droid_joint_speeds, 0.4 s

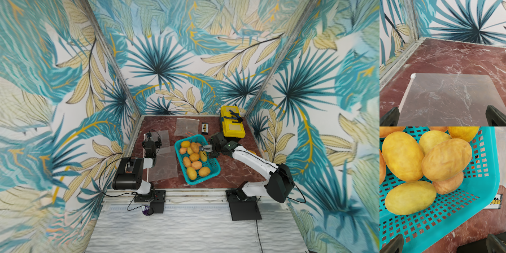R joints 35 79 57 -35 1 -61, 286 -101 149, 44 31 -84, 88 3 48, 88. L joints 0 86 21 48 -15 -5, 385 347 119, 92 25 -30, 26 -96 -1, 93. Camera -107 58 905, 62 -2 -78, -1 -100 2

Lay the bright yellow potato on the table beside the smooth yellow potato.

[0.30, 0.25, 0.18, 0.13, 0.21, 0.13, 0.05, 0.00, 0.00, 0.00, 0.00, 0.00, 0.00, 0.00]
